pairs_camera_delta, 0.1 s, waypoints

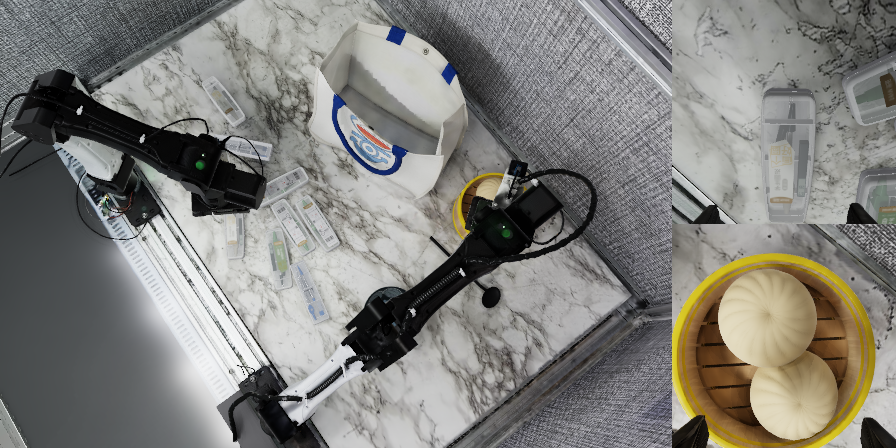R 326 -15 1079, 25 -17 95, 94 27 -20, 78. L -228 -34 1128, -1 28 96, 100 -9 4, 66. Camera 1167, 0 -26 -97

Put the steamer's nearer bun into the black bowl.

R: position x=+11 y=-4 z=+14 rotation rx=-1.0 ry=+2.2 rz=+0.0 grip=+1 | L: position x=+2 y=+4 z=+6 rotation rx=+0.9 ry=-0.1 rz=-0.4 grip=+1
